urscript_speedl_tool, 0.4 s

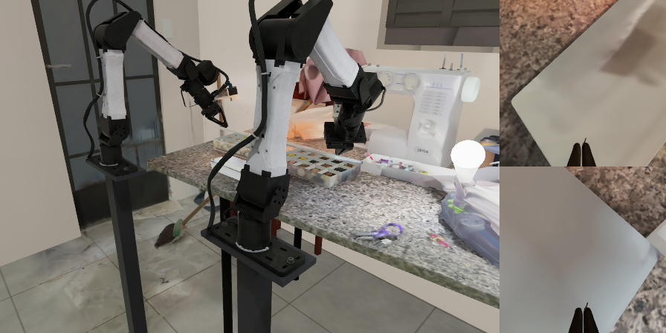R 244 299 911, 2 78 62, 100 -1 -2, 0. L -90 301 1226, 61 79 2, 4 0 -100, 0. Camera 391, 0 35 94, 100 0 0

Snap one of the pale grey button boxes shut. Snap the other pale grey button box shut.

speedl(in_tool([-0.028, -0.010, 0.025, -0.09, -0.09, 0.11]), a=5) # right
rq_move(255) # right
speedl(in_tool([-0.022, 0.008, 0.019, 0.10, -0.08, -0.12]), a=5) # left
rq_move(255) # left
